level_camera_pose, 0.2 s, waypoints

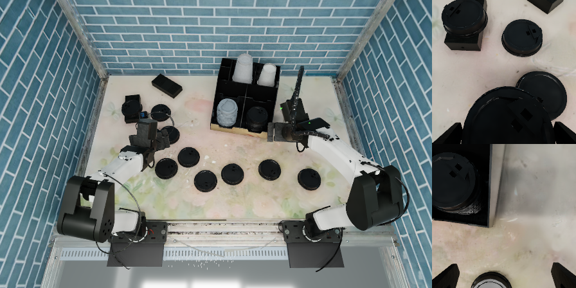R 263 812 480, 1 87 49, 100 0 -2, 94. L -240 853 480, -14 72 68, 98 0 20, 90. Camera 936, 1 88 47, 100 -1 0
R566703370501587549600500498094 L440713370486572568598500520090

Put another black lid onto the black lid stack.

R571704363502586551600500496094 L449712371489572568599501516087
